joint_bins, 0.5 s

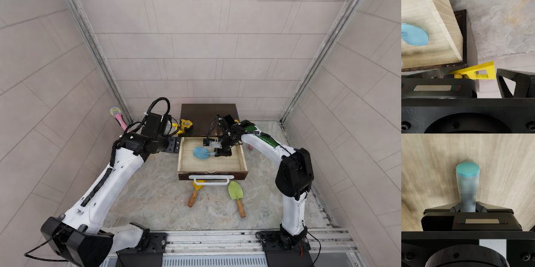R joints 29 119 104 -60 -20 -59, 374 -33 138, 5 42 -91, -100 0 -5, 23. L joints -20 78 81 -54 -5 -6, 346 194 277, 61 -13 -78, 22 98 1, 85. Camera -51 60 811, 64 -1 -77, -1 -100 0

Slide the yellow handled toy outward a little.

128 128 128 128 128 128 0 95 83 77 145 115 118 236
